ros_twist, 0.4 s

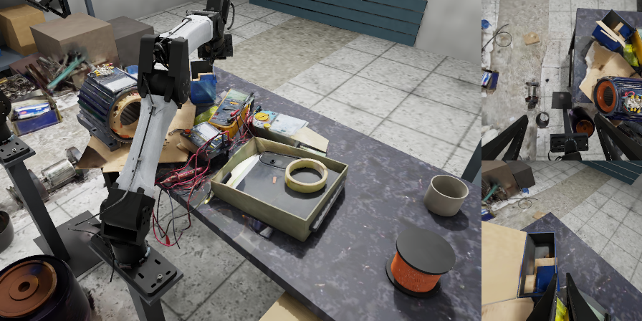R 586 5 152, 57 49 -66, 68 -73 4, 15. L 279 341 293, 45 -2 -89, -1 -100 2, 95. Camera -205 -760 635, 59 50 -64, 64 -76 0

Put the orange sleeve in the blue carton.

right_twist: {linear: {x: 0.000, y: -0.140, z: 0.011}, angular: {x: -0.13, y: 0.01, z: -0.12}}
right_gripper: {position: 0.014}
left_twist: {linear: {x: 0.000, y: 0.000, z: 0.000}, angular: {x: 0.00, y: 0.00, z: 0.00}}
left_gripper: {position: 0.095}
